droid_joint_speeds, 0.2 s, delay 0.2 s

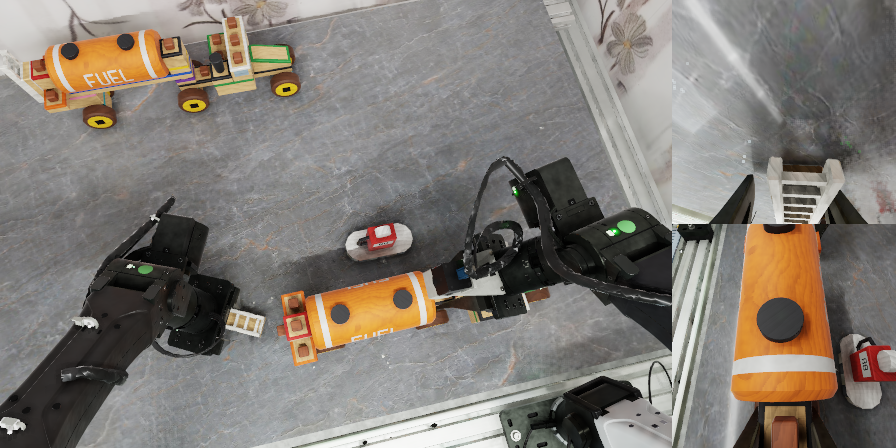R joints 10 76 48 -52 -44 -75, 210 -149 128, -1 70 -71, 100 -1 -2, 31. L joints -23 103 58 -48 15 -85, 246 156 19, -14 -22 -97, 89 -46 -3, 50. Camera 162 7 759, 26 -6 -96, -22 -98 0

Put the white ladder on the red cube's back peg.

[0.00, 0.00, 0.00, 0.00, 0.00, 0.00, 1.00, 0.01, 0.00, 0.00, 0.00, 0.00, 0.01, 0.45]
